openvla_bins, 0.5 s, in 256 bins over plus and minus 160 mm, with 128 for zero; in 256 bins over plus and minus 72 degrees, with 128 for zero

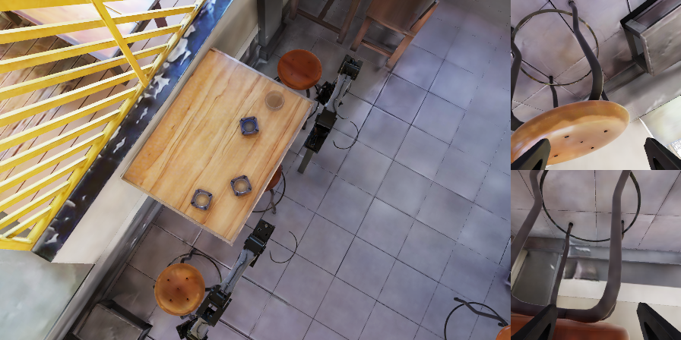R 380 -453 2285, -45 -14 88, -51 85 -12, 78. L -331 747 1889, -44 5 90, -82 38 -43, 91. Camera 1789, 0 -24 -97

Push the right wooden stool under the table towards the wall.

129 128 128 128 128 128 218 128 128 128 128 128 128 254
